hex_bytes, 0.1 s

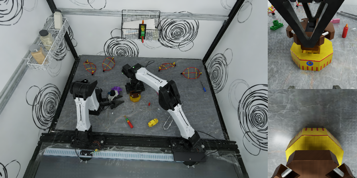R 17 860 535, -1 100 1, 98 1 22, 77. L -76 893 500, 93 18 31, 32 -1 -95, 43. Camera 930, 1 84 55, 100 -1 0

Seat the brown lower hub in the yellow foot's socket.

8037FF80680080080099C800800800800800800828
